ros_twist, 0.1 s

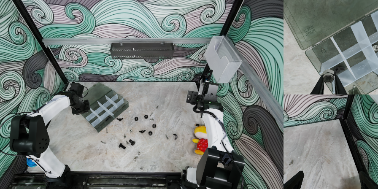R 400 -400 245, 76 -15 -64, -20 -98 0, 92. L 388 291 109, 30 2 -96, 32 -94 8, 17. Camera -109 -85 866, 64 1 -76, 1 -100 -1

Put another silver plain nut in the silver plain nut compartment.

right_twist: {linear: {x: 0.000, y: 0.000, z: 0.000}, angular: {x: 0.00, y: 0.00, z: 0.00}}
right_gripper: {position: 0.092}
left_twist: {linear: {x: 0.051, y: -0.068, z: -0.006}, angular: {x: 0.02, y: -0.02, z: 0.13}}
left_gripper: {position: 0.000}
